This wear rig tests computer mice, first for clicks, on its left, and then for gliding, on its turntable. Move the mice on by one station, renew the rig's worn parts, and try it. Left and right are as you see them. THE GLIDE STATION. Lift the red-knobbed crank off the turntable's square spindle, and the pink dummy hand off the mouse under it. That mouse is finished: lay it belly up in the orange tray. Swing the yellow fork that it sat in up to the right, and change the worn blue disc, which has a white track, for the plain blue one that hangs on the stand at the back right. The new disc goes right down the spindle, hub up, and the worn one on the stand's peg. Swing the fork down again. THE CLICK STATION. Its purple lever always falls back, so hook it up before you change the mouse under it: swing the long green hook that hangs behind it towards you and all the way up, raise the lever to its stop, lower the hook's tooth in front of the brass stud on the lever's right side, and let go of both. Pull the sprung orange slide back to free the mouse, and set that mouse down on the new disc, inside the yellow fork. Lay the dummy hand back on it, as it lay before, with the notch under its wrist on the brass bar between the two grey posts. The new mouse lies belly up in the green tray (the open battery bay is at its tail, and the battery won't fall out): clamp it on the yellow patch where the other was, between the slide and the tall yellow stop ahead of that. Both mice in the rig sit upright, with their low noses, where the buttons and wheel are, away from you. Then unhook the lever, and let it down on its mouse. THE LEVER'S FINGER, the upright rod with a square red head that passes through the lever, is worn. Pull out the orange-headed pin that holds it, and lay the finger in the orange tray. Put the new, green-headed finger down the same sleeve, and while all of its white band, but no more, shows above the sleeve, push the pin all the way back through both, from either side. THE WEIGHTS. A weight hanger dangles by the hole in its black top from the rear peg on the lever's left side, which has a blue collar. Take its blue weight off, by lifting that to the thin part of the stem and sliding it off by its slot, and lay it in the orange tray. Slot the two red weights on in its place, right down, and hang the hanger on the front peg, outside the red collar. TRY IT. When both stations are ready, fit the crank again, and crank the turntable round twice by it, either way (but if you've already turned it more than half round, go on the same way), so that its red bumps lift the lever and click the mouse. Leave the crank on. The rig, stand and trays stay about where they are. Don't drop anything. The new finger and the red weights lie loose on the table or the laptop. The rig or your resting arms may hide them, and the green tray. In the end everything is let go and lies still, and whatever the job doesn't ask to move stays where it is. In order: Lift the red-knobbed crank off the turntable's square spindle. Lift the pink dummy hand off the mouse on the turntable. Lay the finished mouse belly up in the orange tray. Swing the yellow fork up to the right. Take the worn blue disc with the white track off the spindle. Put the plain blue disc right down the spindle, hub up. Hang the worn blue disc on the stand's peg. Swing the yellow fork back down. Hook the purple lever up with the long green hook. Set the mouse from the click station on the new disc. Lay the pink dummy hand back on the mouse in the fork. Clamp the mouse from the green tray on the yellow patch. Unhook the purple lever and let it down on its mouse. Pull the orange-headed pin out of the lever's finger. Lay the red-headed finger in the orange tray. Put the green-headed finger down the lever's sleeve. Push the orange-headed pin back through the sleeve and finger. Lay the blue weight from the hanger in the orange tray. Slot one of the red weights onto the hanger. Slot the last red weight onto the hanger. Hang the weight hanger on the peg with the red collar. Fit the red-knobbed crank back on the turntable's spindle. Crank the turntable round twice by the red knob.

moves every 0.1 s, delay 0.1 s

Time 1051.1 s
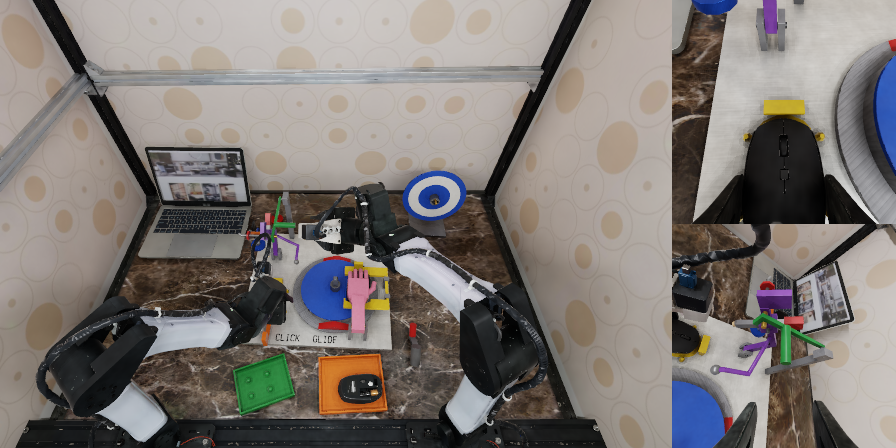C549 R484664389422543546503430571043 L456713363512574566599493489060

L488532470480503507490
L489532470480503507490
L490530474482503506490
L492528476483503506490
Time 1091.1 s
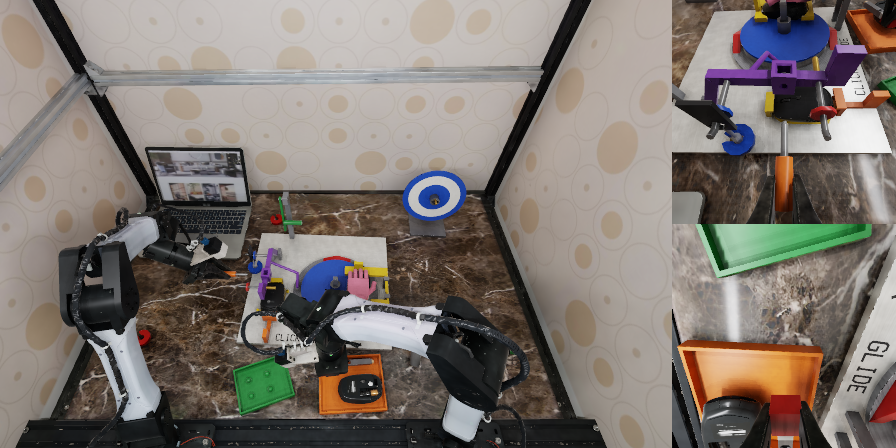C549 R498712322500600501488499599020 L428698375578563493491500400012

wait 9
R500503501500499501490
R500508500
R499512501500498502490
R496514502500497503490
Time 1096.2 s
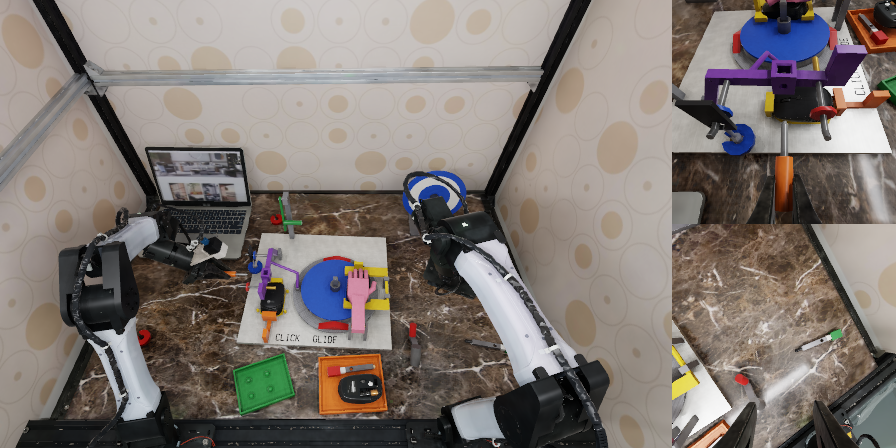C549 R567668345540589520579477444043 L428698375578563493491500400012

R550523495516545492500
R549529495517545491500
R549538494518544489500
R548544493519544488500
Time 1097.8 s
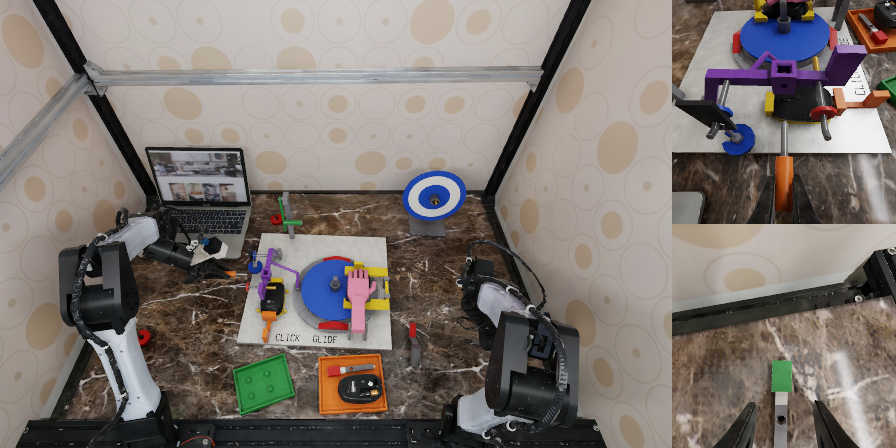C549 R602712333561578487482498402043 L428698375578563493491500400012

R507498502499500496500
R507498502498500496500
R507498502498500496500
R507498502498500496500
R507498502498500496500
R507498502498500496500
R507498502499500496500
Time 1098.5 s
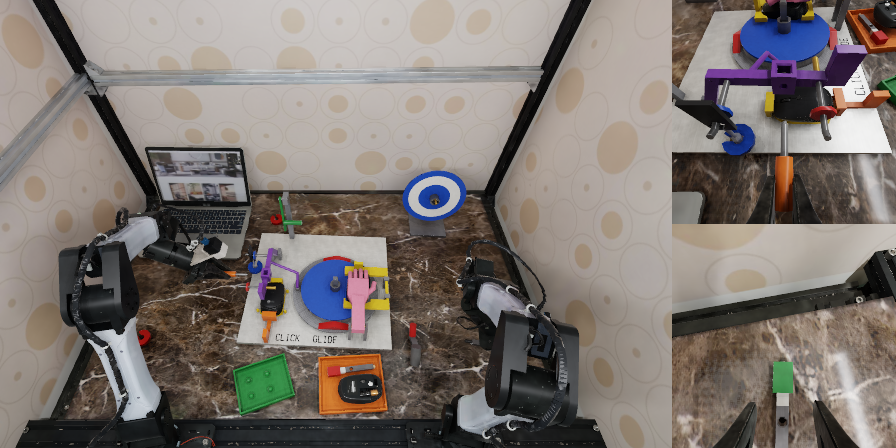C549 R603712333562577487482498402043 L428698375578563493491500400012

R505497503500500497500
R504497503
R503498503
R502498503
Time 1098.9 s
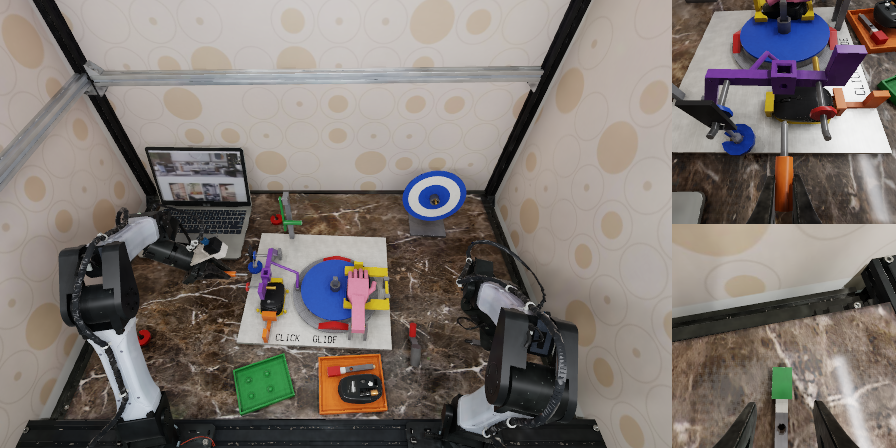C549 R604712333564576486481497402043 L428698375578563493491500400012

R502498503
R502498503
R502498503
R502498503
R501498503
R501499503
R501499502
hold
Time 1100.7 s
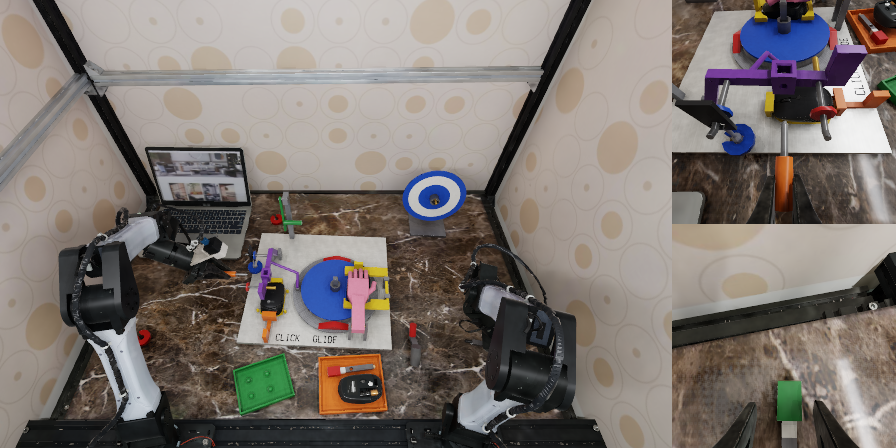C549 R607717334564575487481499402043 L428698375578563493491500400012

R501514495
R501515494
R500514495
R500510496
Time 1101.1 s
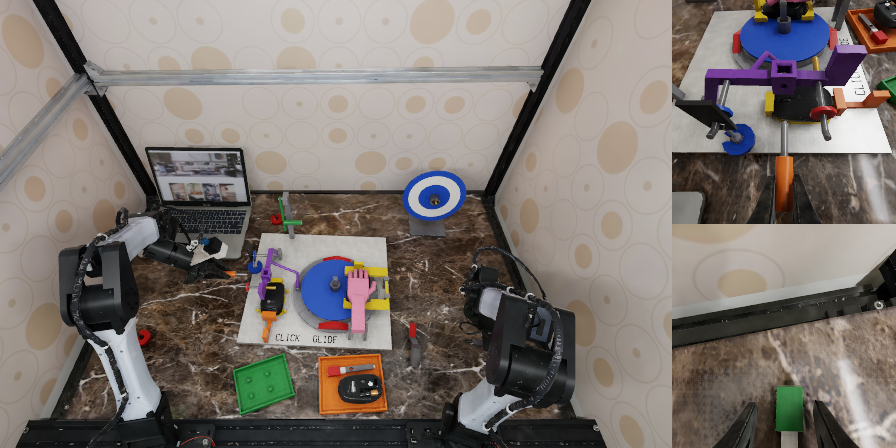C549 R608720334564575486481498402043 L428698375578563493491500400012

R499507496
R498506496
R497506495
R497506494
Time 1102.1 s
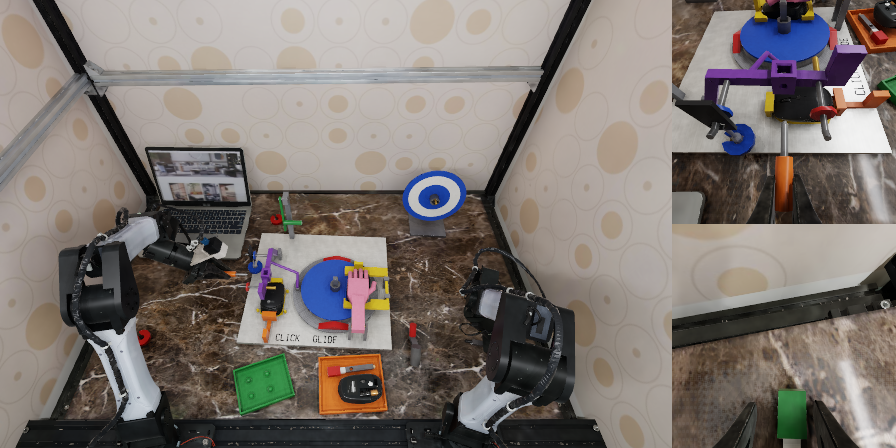C549 R609721334565575487482499402043 L428698375578563493491500400012

R497504495
R497504495
R498504496
R498504496
R498503496
R498503496
R497504496
R497504496
R498503496
R498503496
R497503496
R498503496
R498503497
R498503497
R498503497
R498503497
R498503497
R498503497
R498503497
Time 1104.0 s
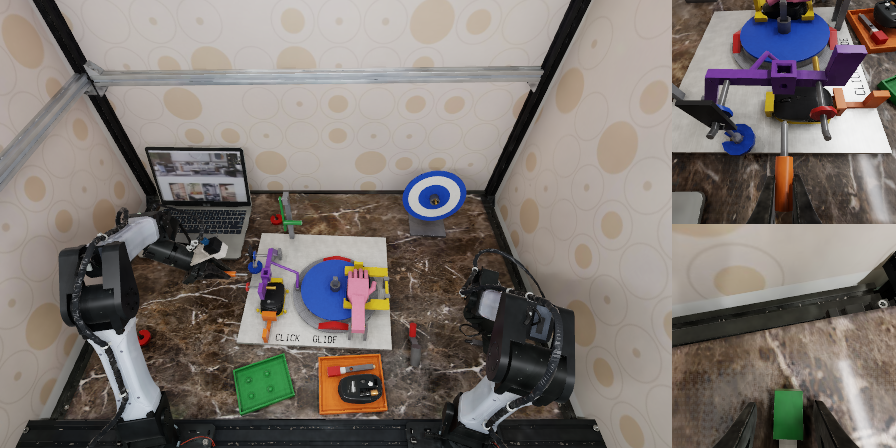C549 R608722333565575486482498402043 L428698375578563493491500400012

R498502499
hold
hold
hold
R499501501501501500460
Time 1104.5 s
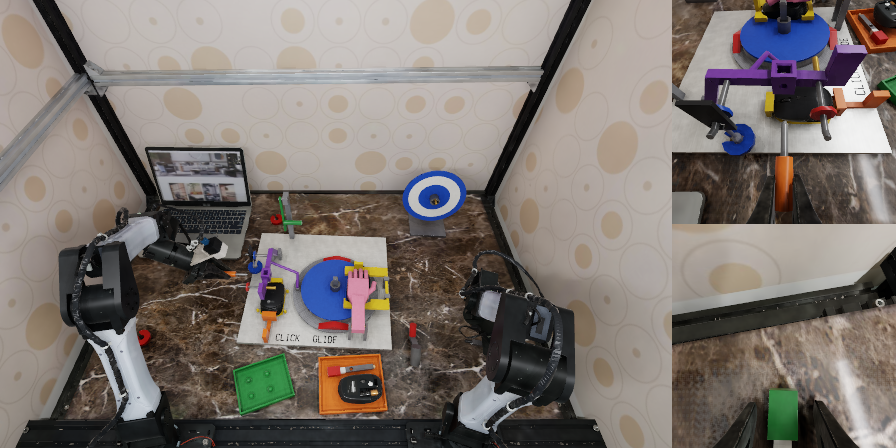C549 R608722332564575486482497402043 L428698375578563493491500400012

R499500501501501500460
R500500501501501500477
R500500501501501500481
R500500501501501500481
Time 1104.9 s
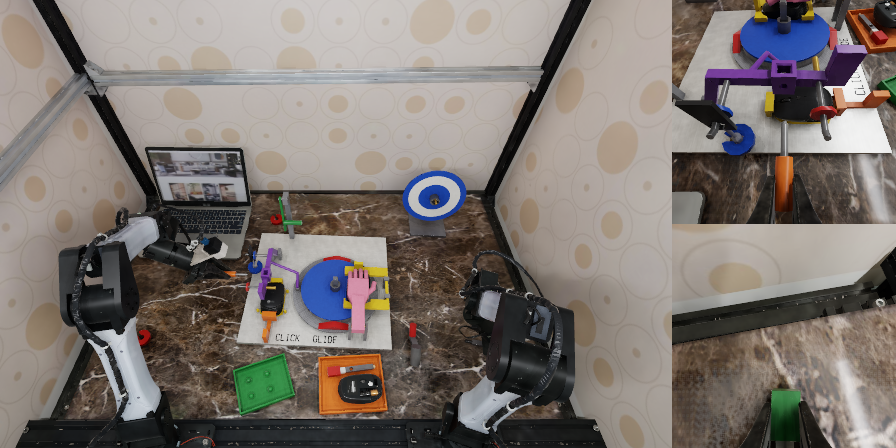C549 R608722332564575486482497402020 L428698375578563493491500400012

R500500501501501500481
R499485501
R499470501
R490462512501498500490
R482458524502496500490
R473468531501494500490
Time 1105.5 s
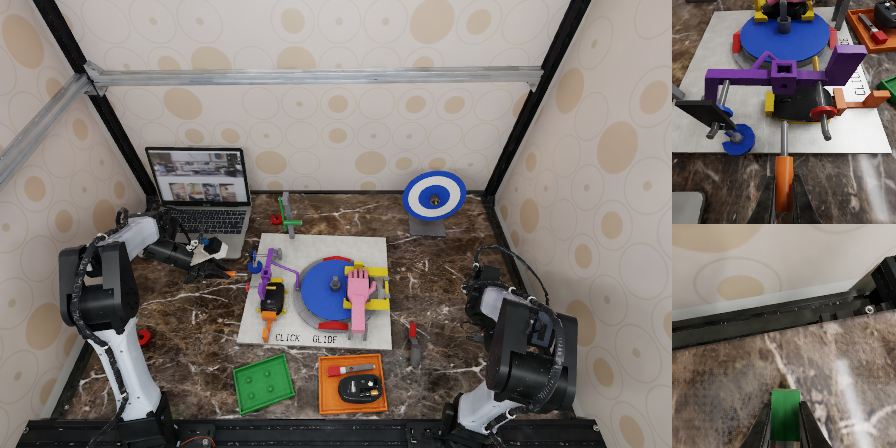C549 R607716334564575487482498402020 L428698375578563493491500400012

R469477528499494500490
R470484524498495500490
R471486524498495500490
R471485526499495500490
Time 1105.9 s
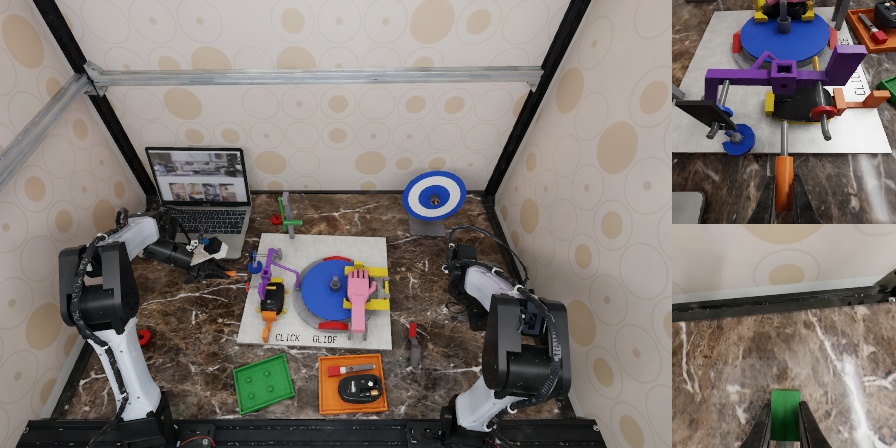C549 R598709346565576494492498400020 L428698375578563493491500400012

R471484528500495499490
R473492526500495499490
R476500523500496499490
R486514513
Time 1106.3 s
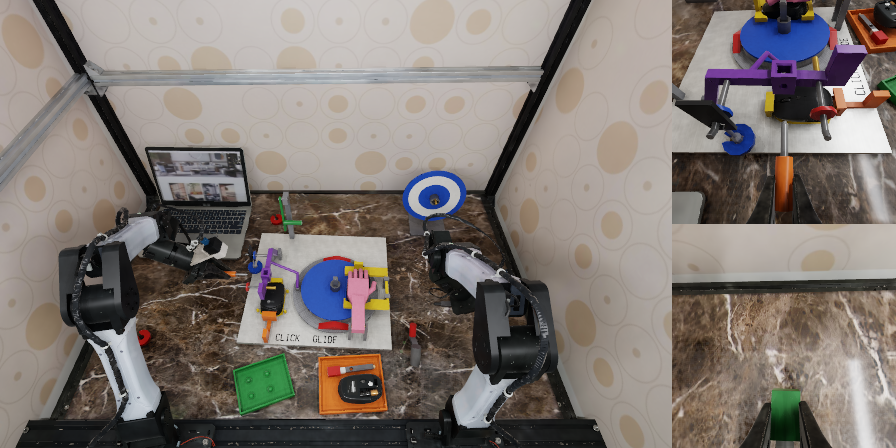C549 R588707356566576499500498400020 L428698375578563493491500400012

R493520507
R498518504
R499518502
R499516502
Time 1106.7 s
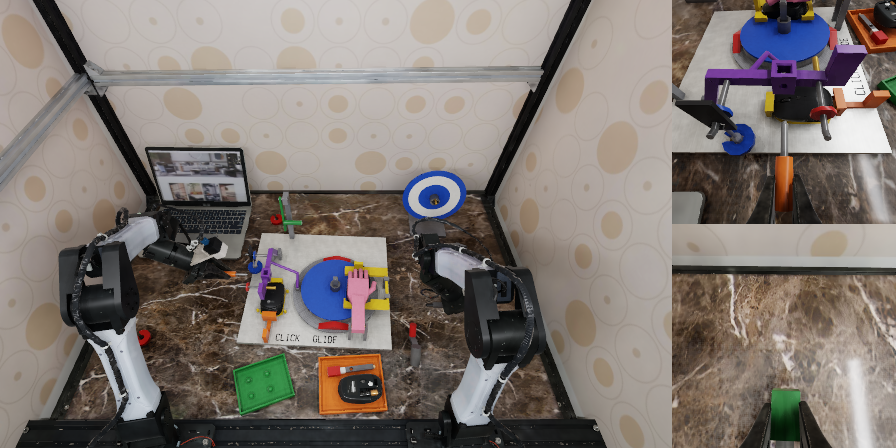C549 R586713358566575498501496400020 L428698375578563493491500400012

R499515502
R499512502
R499509503
R499508502
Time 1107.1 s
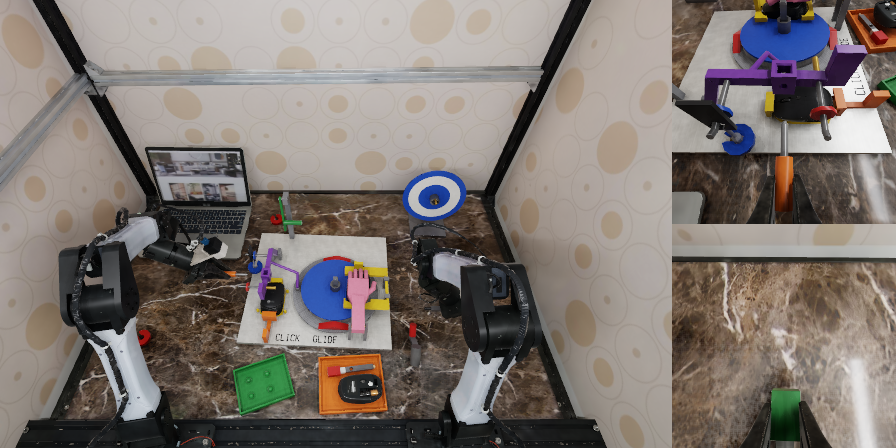C549 R586718358566575499501497400020 L428698375578563493491500400012

R499508501
R499509500
R499509500
R499506500
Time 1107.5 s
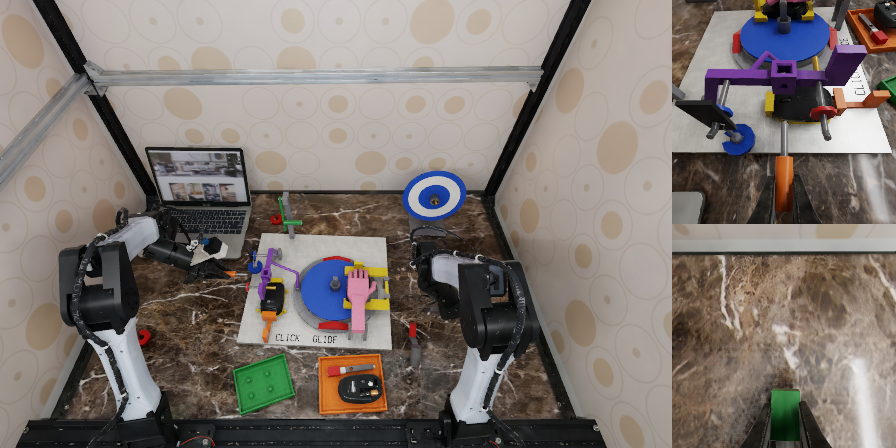C549 R586721358566575499501498400020 L428698375578563493491500400012

R499503500
hold
hold
hold
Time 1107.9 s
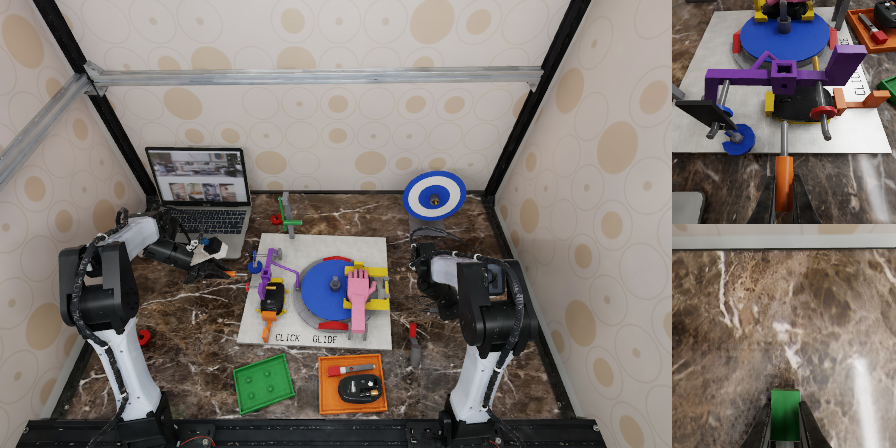C549 R586722359566575499501498400020 L428698375578563493491500400012

hold
R499500499499500500525
R500500499499500500525
R500500499499500500521
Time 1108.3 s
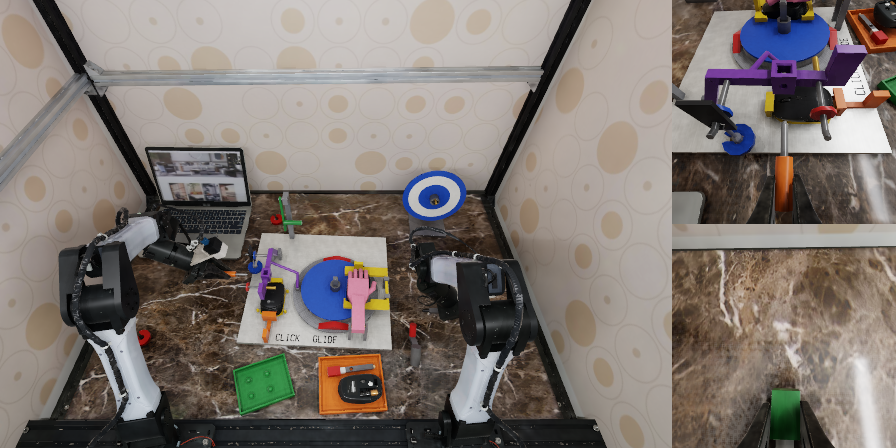C549 R586722359566575500501499400033 L428698375578563493491500400012

hold
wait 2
R495486499
R490472499
R489463500500500505500
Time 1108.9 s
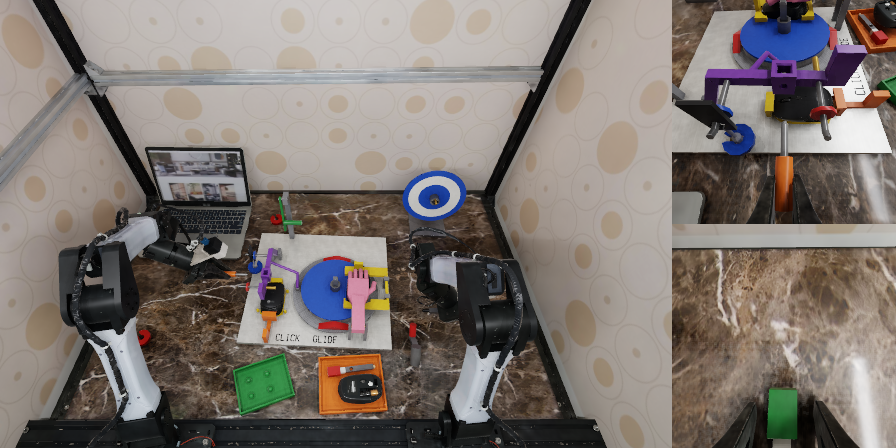C549 R585721358566575498501497400043 L428698376578563493491500400012

R491458502502500510500
R498463500502501521500
R501471498500500531500
R505477497498499540500
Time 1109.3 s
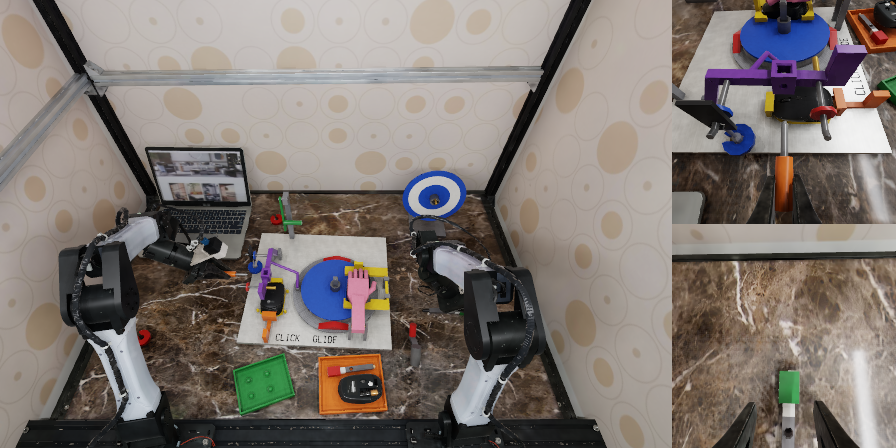C549 R583711359559581500500499400043 L428698376578563493491500400012

R502479498499496546500
R496479500500493548500
R491478501501492547500
R486485502502491542500
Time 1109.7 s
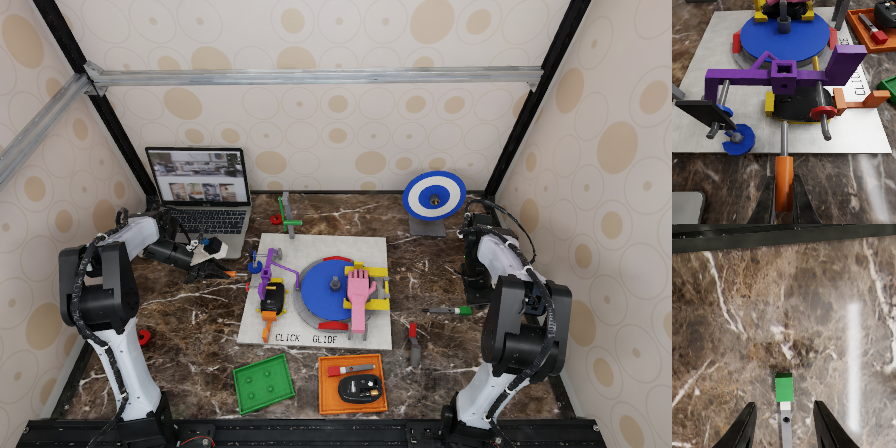C549 R588704358519598497495498400043 L428698376578563493491500400012

R484495501502491537500
R481518499501492527500
R482533501502494518500
R485526504503495511500
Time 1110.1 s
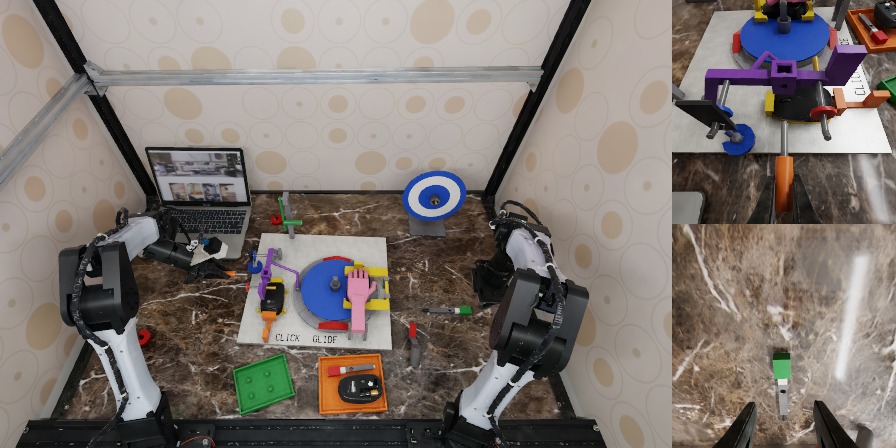C549 R586706357494600496498496400043 L428698376578563493491500400012

R490515506504496507500
R496501511506497504500
R497497510506498503500
R496497507505498503500
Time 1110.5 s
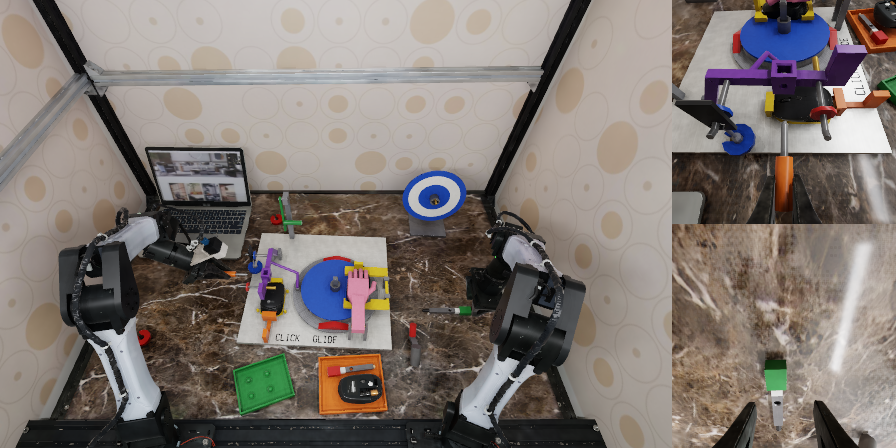C549 R584712357489599495500495400043 L428698376578563493491500400012

R496497506505498503500
R496497506504498503500
R496497505504498503500
R496496505504498503500
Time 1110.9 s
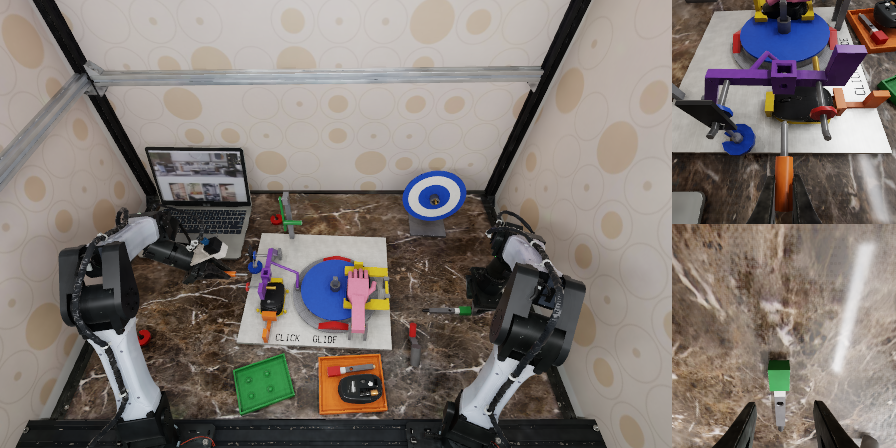C549 R584712357489599496500496400043 L428698376578563493491500400012

R496497505504498503500
R496497505504498503500
R496496505504498503500
R496496504504498503500
R496496504504498503500
R495497504504498503500
R496496504504498503500
R496496504504498503500
R496496505504498503500
R496496505504498503500
R496496505504498503500
R496496505504498503500
R496496505504498503500
R496496504503498503500
R498496503503499502500
R499497502
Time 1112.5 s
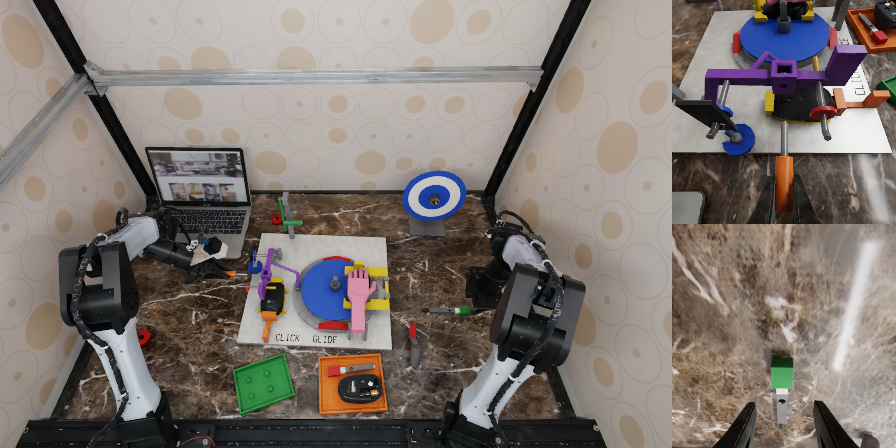C549 R583712358487599497502497400043 L428698376578563493491500400012

R500497502
R499505501
R499512501
R499511500
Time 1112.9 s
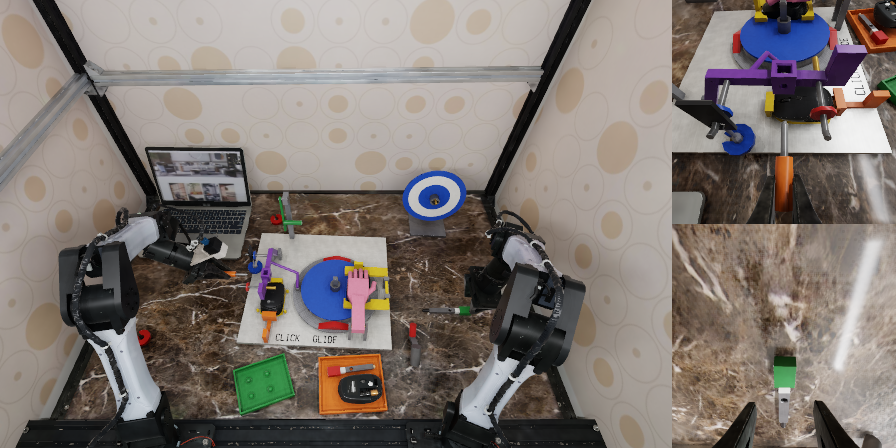C549 R583712358486599498502498400043 L428698376578563493491500400012

R499513502
R499514503
R498516502500501500500
R498514502
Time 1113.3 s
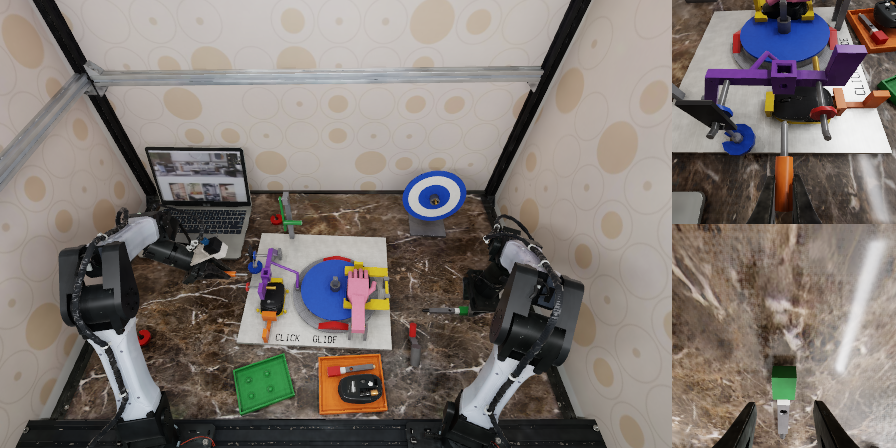C549 R583716358487599499502499400043 L428698376578563493491500400012

R498512502
R498512502
R497513500
R497514500
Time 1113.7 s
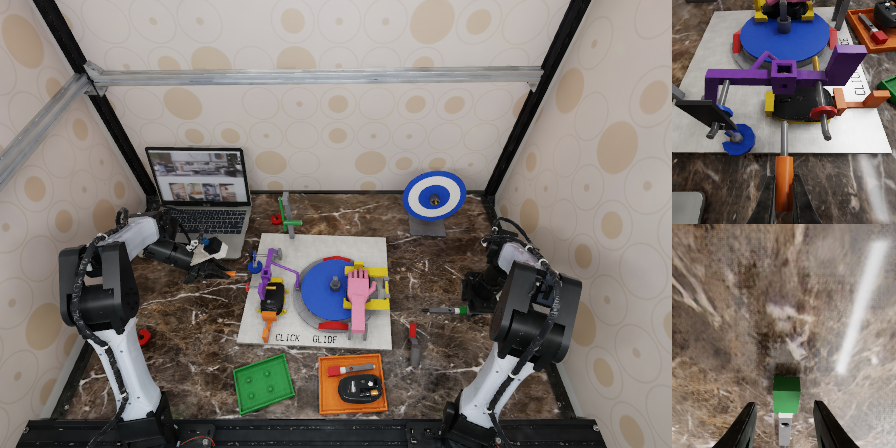C549 R583718359487599499503500400043 L428698376578563493491500400012

R497514500
R498511501
R498508500
R498505500
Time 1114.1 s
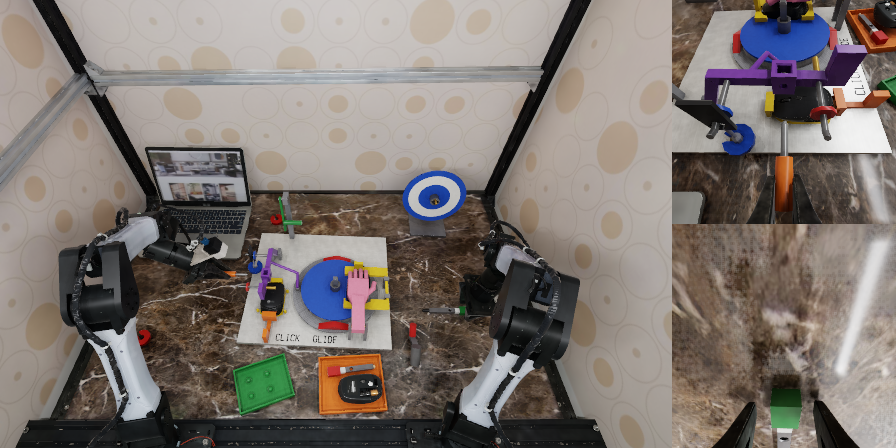C549 R582721359487599499503500400043 L428698376578563493491500400012

R498504499
R497504499
R497504499
R497504499
R498504499
R498504499
R498504498
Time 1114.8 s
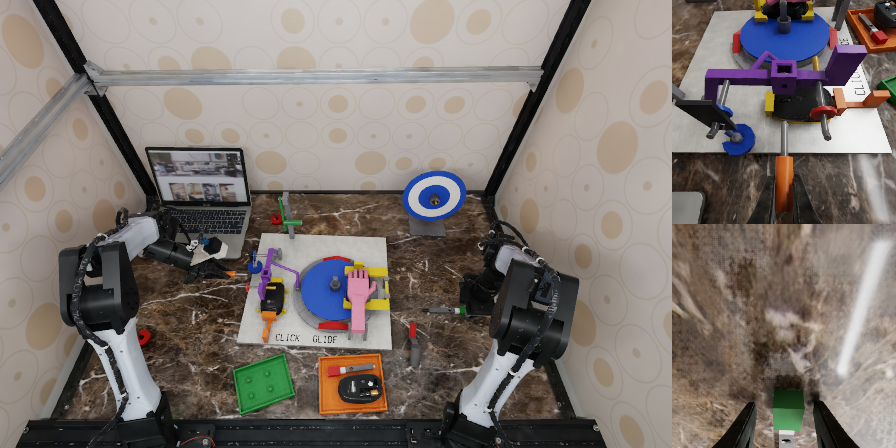C549 R582721359487599500503500400043 L428698376578563493491500400012

R498503499
R498503499
R498503499
R499503499
R499503499
R499503499
R499503499
R499503499
R499502499
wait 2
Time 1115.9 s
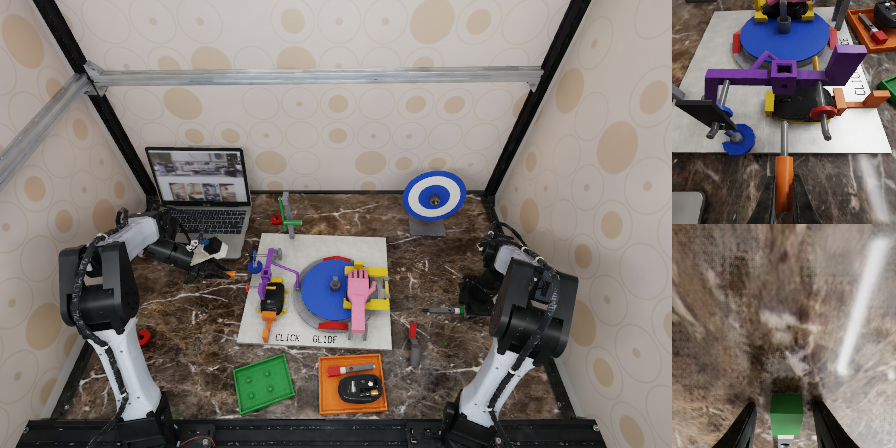C549 R582722359487599499502499400043 L428698376578563493491500400012

hold
R499501500500501500460
R499501500500501500460
R499500500500501500477
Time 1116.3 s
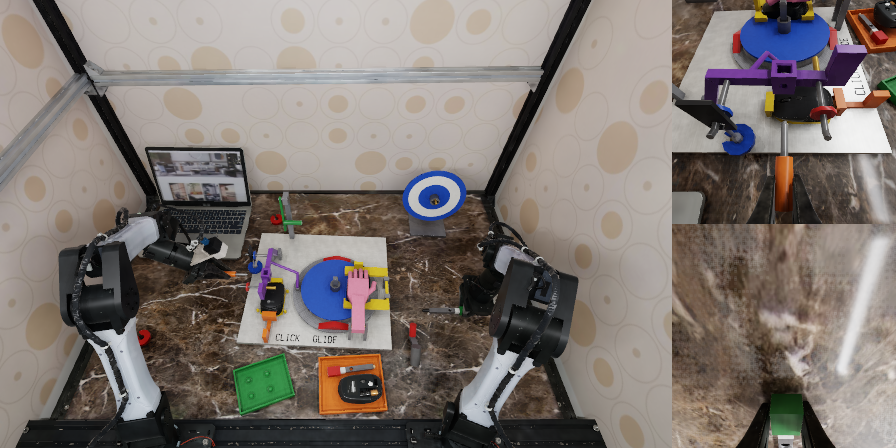C549 R582722359486599499501499400022 L428698376578563493491500400012

R499500500500500500481
R499500499500500500481
R500500500500500500481
R500487499500500495490
R500473499500500490490
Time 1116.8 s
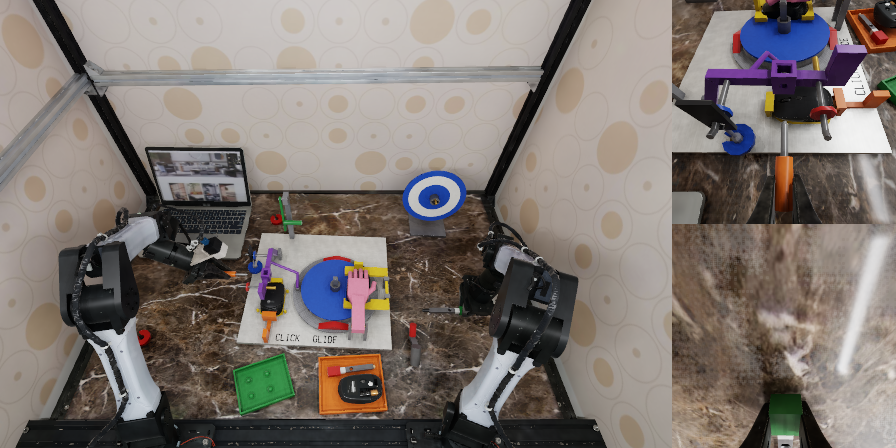C549 R582722359486599499501499400020 L428698376578563493491500400012

R497456504503497488490
R496440508506495486490
R491425520513489489490
R484418527517484492490
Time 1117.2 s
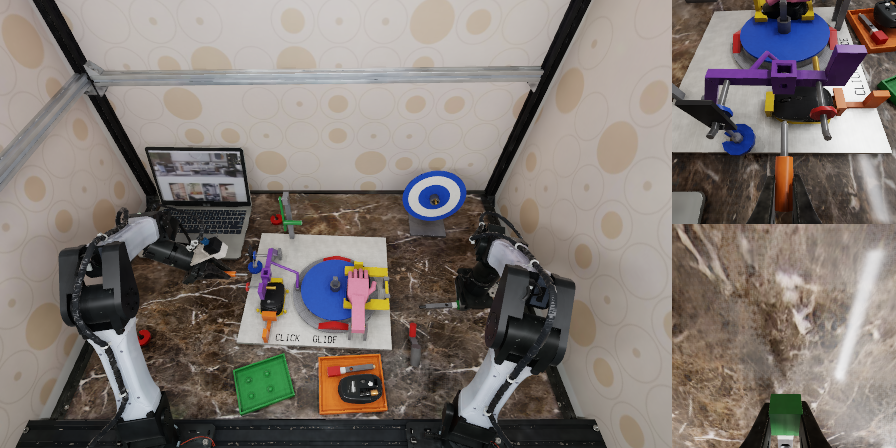C549 R579713361494600501506501400020 L428698376578563493491500400012

R477415529519479496490
R473415529520476497490
R470416528520474499490
R467415528521473500490
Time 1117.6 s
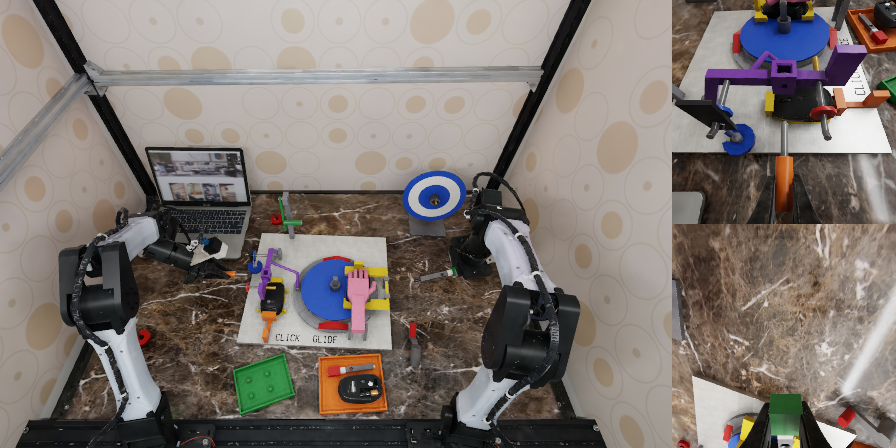C549 R571689372497598519525520405020 L428698376578563493491500400012

R463417529523471500490
R458419530524468500490
R449433530524464500490
R443445531523462499490
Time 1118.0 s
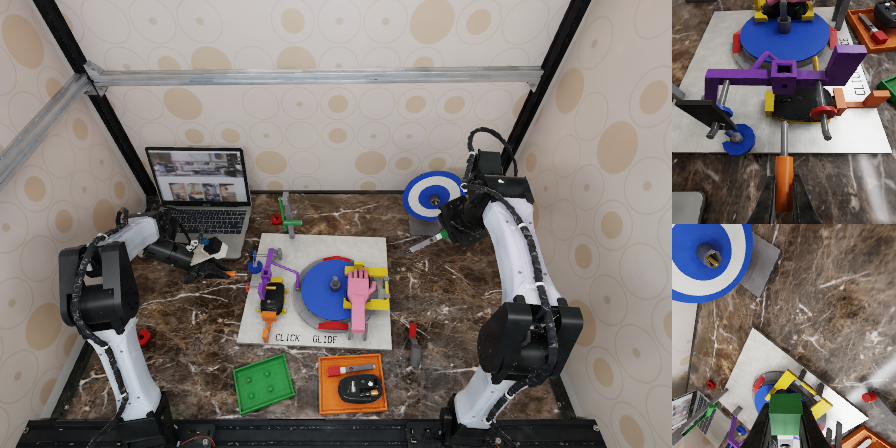C549 R560665383488591540549540423020 L428698376578563493491500400012

R436465530522459499490
R432475531524458499490
R429480529527458500490
R428479529531458500490
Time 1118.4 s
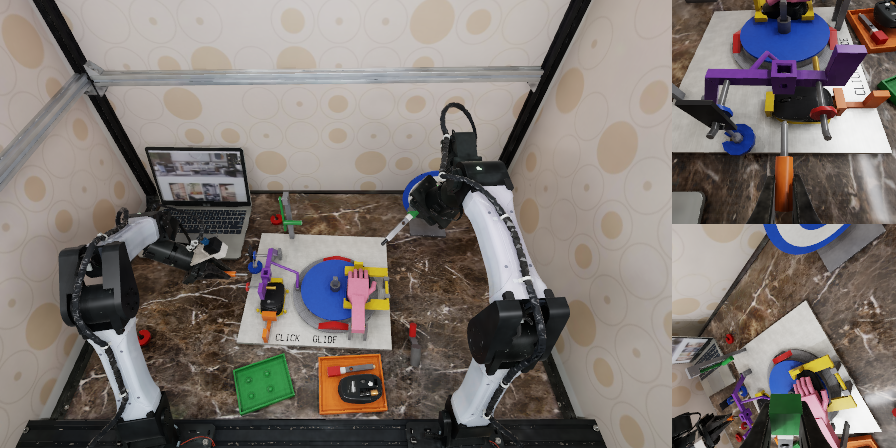C549 R540657390470584546573551454020 L428698376578563493491500400012

R427480524534459501490
R427482521535459501490
R427482515537460502490
R427477512540461504490
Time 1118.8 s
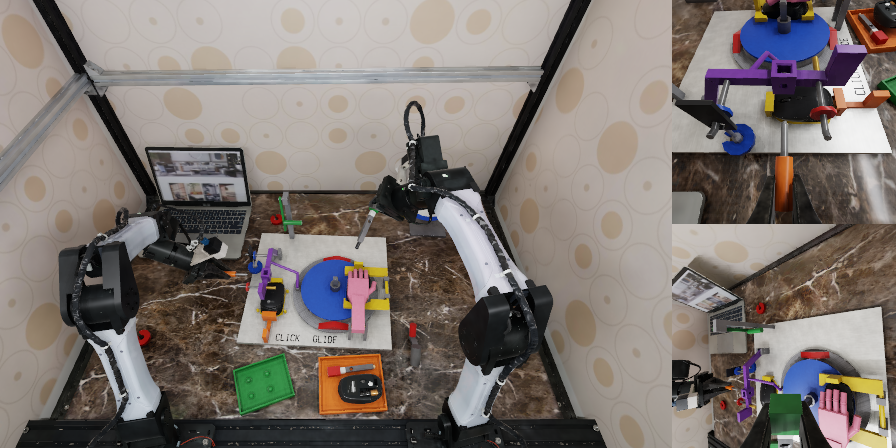C549 R518658394450573547582558498020 L428698376578563493491500400012

R428476505542462505490
R429473500544463506490
R430471494546464508490
R432469489547465509490
